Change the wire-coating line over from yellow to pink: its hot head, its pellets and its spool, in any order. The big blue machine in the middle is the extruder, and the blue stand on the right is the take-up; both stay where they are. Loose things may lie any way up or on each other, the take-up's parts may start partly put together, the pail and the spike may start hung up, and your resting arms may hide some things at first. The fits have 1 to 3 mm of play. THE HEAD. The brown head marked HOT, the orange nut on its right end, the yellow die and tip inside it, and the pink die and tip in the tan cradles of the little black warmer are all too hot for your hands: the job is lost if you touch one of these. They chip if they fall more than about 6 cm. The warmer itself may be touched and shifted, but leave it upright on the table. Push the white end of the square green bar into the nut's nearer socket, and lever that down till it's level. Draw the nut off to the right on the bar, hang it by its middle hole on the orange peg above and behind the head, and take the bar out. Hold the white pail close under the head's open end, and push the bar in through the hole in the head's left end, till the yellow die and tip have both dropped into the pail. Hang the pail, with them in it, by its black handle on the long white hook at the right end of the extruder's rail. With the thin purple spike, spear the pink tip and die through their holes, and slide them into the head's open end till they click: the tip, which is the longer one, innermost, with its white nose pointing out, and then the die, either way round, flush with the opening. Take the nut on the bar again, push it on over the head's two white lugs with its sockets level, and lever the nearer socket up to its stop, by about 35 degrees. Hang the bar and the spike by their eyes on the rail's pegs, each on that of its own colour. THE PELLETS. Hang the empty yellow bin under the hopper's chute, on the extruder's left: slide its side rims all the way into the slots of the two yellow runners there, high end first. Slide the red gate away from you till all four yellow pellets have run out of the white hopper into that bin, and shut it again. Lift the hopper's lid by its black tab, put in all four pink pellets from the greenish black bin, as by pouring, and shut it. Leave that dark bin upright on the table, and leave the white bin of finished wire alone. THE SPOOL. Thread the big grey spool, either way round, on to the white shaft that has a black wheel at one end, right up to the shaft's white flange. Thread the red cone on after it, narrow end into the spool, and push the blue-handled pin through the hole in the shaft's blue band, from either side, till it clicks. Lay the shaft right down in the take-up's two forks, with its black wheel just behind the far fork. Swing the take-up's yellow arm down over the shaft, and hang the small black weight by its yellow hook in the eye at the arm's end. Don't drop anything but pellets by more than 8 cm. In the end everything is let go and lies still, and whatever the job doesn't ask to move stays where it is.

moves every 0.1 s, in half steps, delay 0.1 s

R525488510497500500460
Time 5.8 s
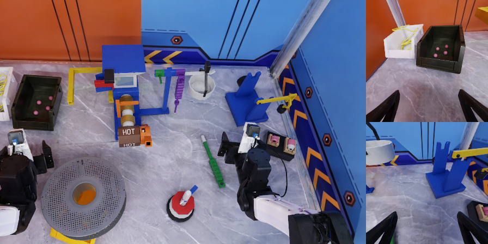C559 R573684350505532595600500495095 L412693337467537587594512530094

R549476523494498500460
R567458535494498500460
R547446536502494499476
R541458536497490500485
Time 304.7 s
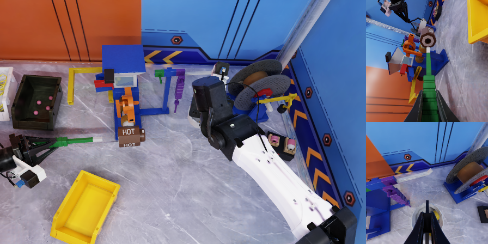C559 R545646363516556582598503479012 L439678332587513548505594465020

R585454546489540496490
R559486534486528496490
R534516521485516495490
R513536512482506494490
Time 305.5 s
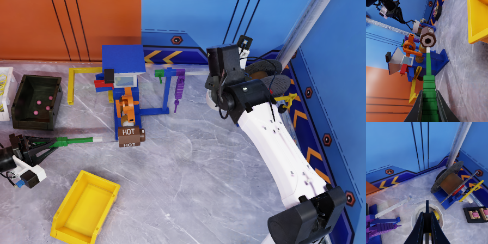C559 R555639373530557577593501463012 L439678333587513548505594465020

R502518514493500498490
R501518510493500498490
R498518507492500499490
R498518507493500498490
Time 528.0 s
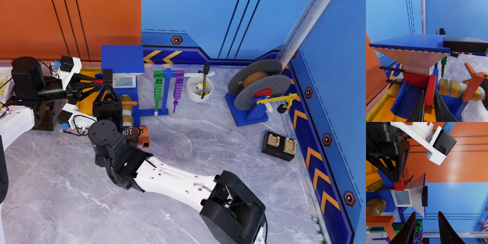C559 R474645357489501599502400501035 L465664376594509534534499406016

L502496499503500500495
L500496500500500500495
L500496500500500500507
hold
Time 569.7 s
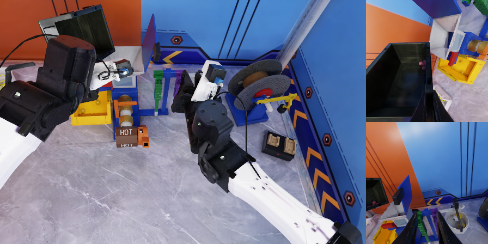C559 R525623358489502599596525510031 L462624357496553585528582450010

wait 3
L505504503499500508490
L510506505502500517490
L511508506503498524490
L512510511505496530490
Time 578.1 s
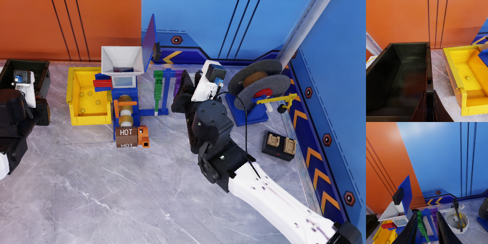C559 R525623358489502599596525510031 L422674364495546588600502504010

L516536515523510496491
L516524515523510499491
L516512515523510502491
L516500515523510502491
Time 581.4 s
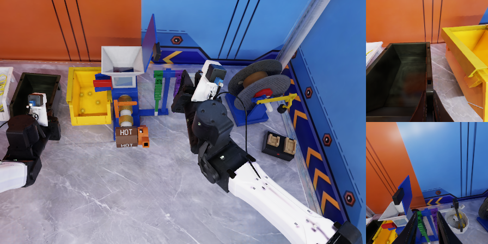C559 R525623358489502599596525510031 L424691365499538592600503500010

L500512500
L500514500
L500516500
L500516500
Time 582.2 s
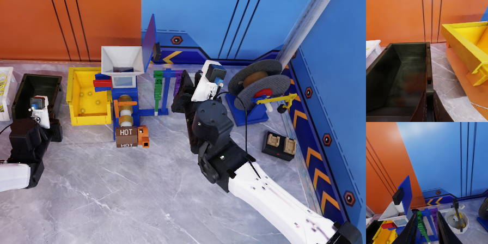C559 R525623358489502599596525510031 L425693366499535594600503500010

L499524493494498500491
L499522493493498501491
L499524493493498501491
L499522493492498499491
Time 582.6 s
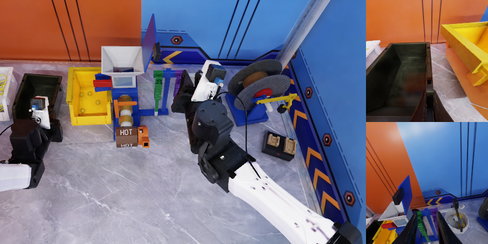C559 R525623358489502599596525510031 L425693366499534594600503500010

L498522494492498499491
L496522493492498499491
L496522493492498499491
L498522494492498499491
L498522494492498499491
L496522493492498499491
L500500500500500500491
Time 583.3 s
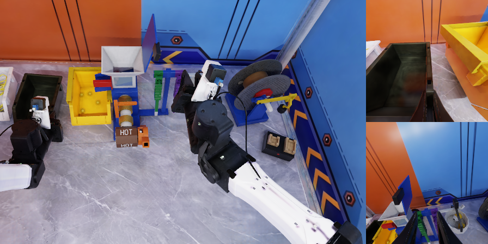C559 R525623358489502599596525510031 L425693366499534594600503500010

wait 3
L500500500500500500527
L500500500500500500527
L500498500500500500520
L498490501
L498490501
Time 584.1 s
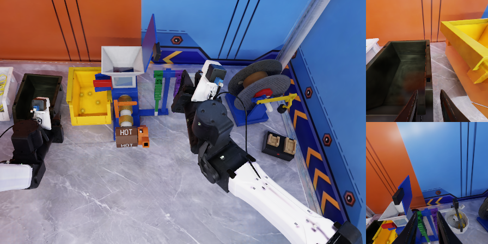C559 R525623358489502599596525510031 L425694366499535594600503500036

L498490501
L498492501
L498492501
L500492503
L501492502
L500492503
L498492501
L498492501
L501492502
L501492502
L501492502
L500492503
L500492503
L500492503
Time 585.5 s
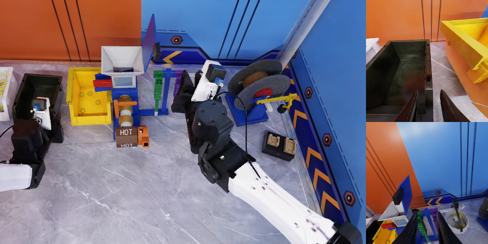C559 R525623358489502599596525510031 L425694366499536593600503500036

L500492503
L500492503
L500492503
L501492504
L501492504
L500494503
L500492503
L500492503
L503494503
L503494503
L500494503
L500494503
R470498499500500497500 L500478487
R439498497502500496500 L502464472
R415496497502500493500 L502452456
R429492498505502493500 L503472458
R439484497506504495500 L484482463489496499500
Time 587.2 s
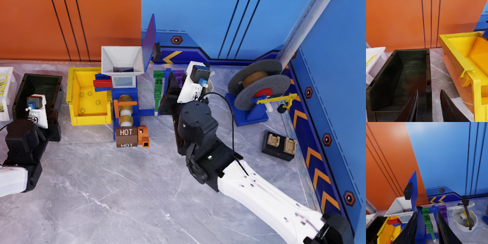C559 R513626357486504599597522513031 L425683363499530596600503500036

R448478495506506498500 L470492468483492499500
R446474496507506499500 L461490470482490497500
R458480494504504499500 L468496478486490499500
R482486507504506499500 L470504486485490497500
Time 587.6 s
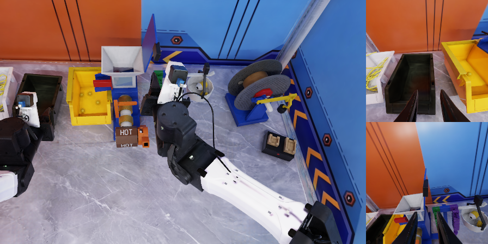C559 R504625355486503599597520513031 L421677359496532595600503503036

R499486517503506500500 L472508492482492497500
R501486520504506502500 L468502493483490496500
R500488518 L471494494487492498500
R503488519 L478498493487492498500
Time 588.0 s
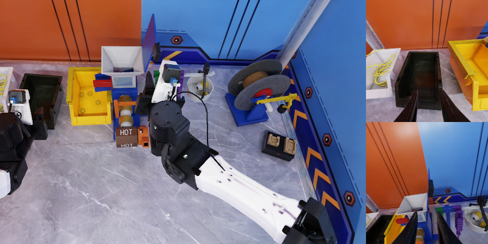C559 R504625357487503599597519512031 L418676359493538592600502507036

R503488519 L481504493487494498500
R502484517 L479504494487494498500
R500484516 L478500496490494498500
R500484516 L480498496492494497500
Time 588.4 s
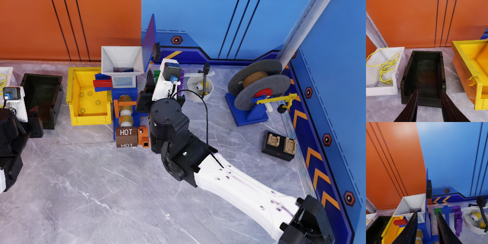C559 R504625358488503599598519511031 L415675358491542590600502509036

R499484514 L486500496493496498500
R499484511 L492502497496496498500
R498484510 L495504497
R497486508 L494504500
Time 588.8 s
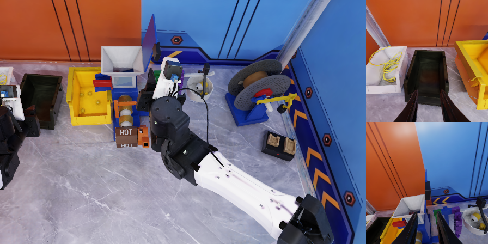C559 R505625359489503599598519510031 L414674358490543589599502510036

R497486508 L494504500
R497486508 L494502500
R498488507 L496502498
R500492503 L497502500
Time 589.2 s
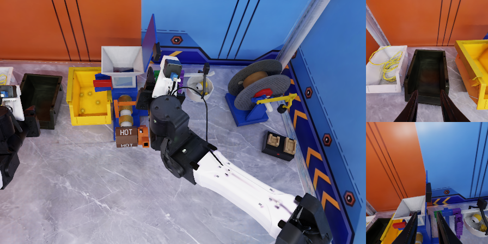C559 R504624360489502599598520510031 L414675358489544589599502511036

R500496503
hold
hold
hold
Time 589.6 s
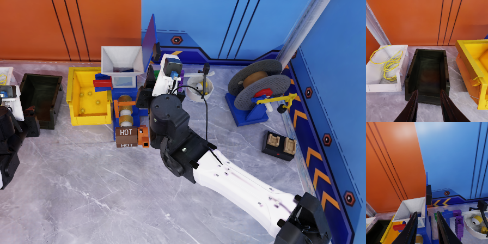C559 R504623360489501599597520510031 L414675358489544589599502511036

hold
R499498508498496501500
R497496515
R496496520500494500500
R493502517499492498500
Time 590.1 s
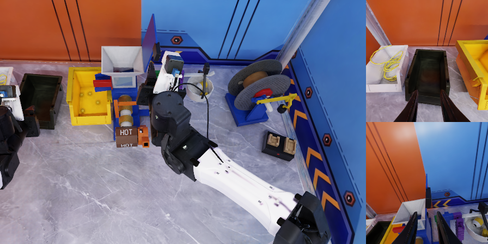C559 R505621362489500599597521511031 L414675358489544589599502511036

R490508516497492497500
R490508516497494497500
R490506516
R491506511
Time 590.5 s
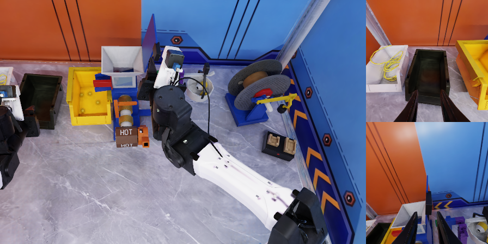C559 R504622365487500599597521512031 L414675358489544589599502511036

R494508505
R496508501
R497508500
R497508500
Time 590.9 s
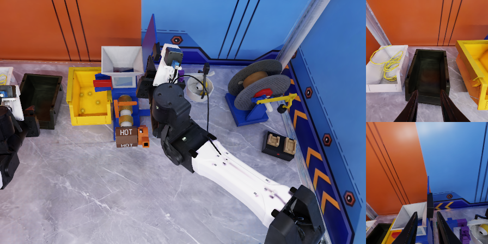C559 R504622366487500599597521513031 L414675358489544589599502511036

R497508500
R497508500
R499506498
R500504500
hold
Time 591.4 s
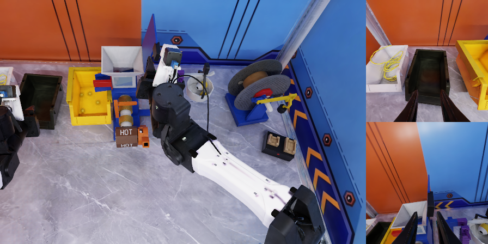C559 R503623366486501599597520514031 L414675358489544589599502511036

hold
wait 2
R500498506
R499498511
R498500513
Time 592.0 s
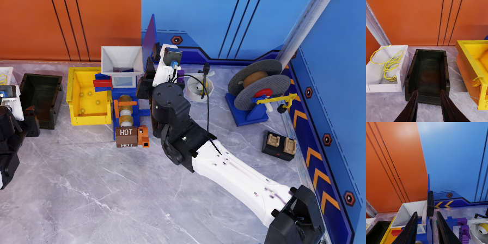C559 R503622366486501599597520513031 L414675358489544589599502511036

R496504514
R495506515
R496504514
R497504515
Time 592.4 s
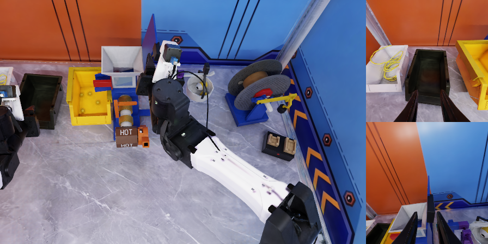C559 R503622369486501599597520513031 L414675358489544589599502511036

R497504515
R495504512
R495504512
R495504515
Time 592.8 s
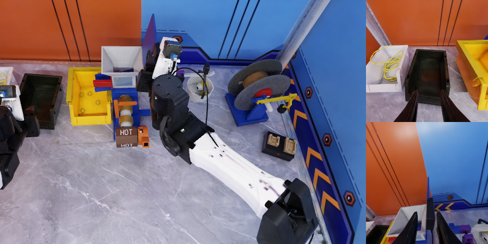C559 R503622371486501599597520513031 L414675358489544589599502511036

R496504514
R497504515
R495506515
R495504512
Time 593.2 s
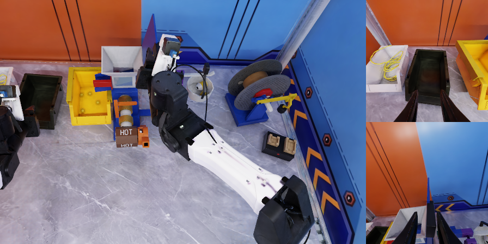C559 R503622373486501599597520513031 L414675358489544589599502511036

R497504508
R498506504
R498504501
R498504501
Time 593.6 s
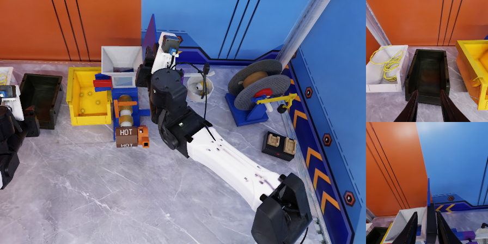C559 R502622374486501599597520513031 L414675358489544589599502511036

R498504501
R498504501
hold
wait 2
R500500500501500502485
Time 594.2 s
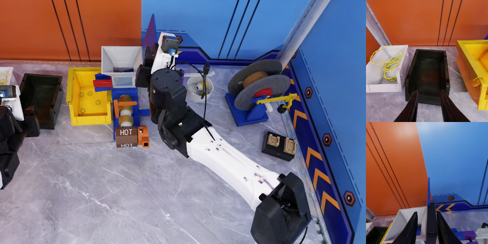C559 R502623374486502599597520513031 L414675358489544589599502511036

R500500500501500502485
R500500500501500502491
hold
hold
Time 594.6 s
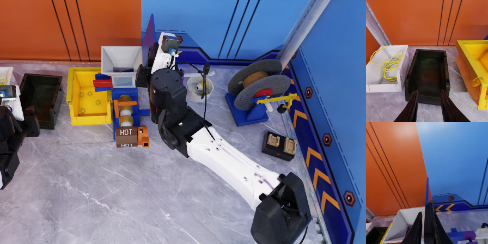C559 R502623374486502599597520513017 L414675358489544589599502511036

hold
hold
hold
hold
hold
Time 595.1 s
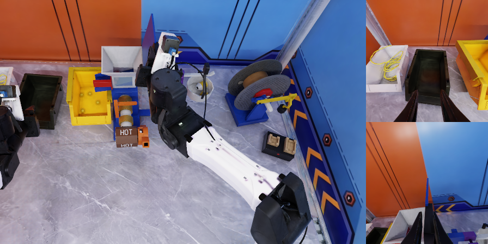C559 R502622375486501599597520514017 L414675358489544589599502511036

hold
R499504498
R500506500
R499504498
R499504498
R499504498
R500504500
R500504500
R500504500
R500504500
R500504500
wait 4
R481500490501500486500
R462498483504500470500
R454496484504500459500
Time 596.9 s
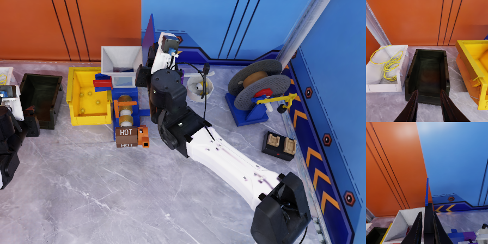C559 R501623374486501599598516513017 L414675358489544589599502511036

R450490485506500452500
R457480490509502450500
R464478492511504448500
R465480493511504448500
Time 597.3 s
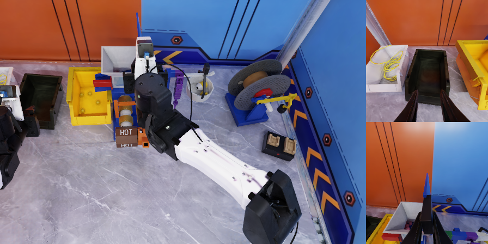C559 R493625372485503599598492516017 L414675358489544589599502511036

R464480492511502448500
R464482492509502450500
R464482492511502451500
R464484492511502451500
